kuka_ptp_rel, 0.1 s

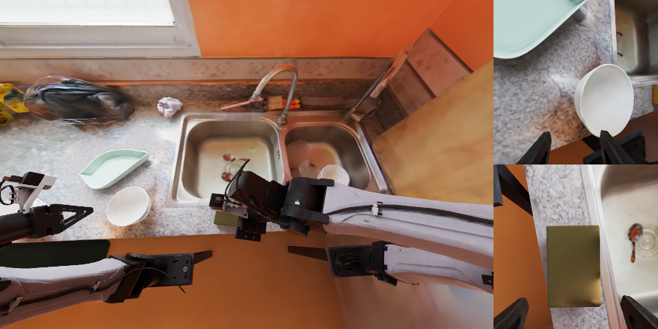R joints 66 96 66 -34 -5 -13, 139 58 261, 7 43 -90, 98 -17 0, 91. L joints 71 96 68 -81 34 75, 154 489 287, 42 -45 -79, -6 -88 47, 50. Camera 62 56 741, 44 -4 -90, -4 -100 2

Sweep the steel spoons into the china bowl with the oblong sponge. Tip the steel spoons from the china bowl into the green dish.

R: GRIP(92.0)
L: PTP_REL {A1 0.05, A2 -0.05, A3 -0.05, A4 0.02, A5 0.00, A6 0.06}
L: GRIP(49.7)
